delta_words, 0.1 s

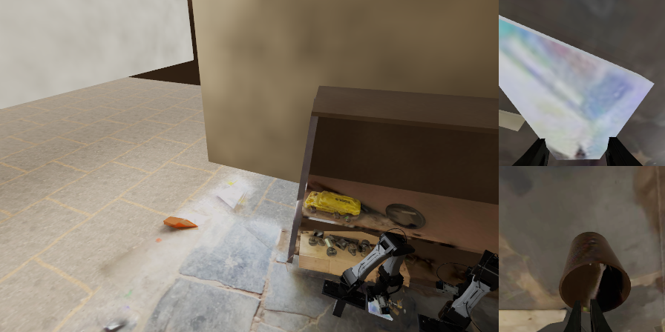R 1063 1274 696, -1 100 -1, 61 1 80, 11. L 703 1383 782, -5 100 0, -100 -5 0, 52. Camera 1417, 0 53 85, 100 0 0

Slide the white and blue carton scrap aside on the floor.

R left 37 up 3 away 16 tipaway 1 cw 20 tipleft 1 close 1 L left 25 up 2 away 10 tipright 2 close 41
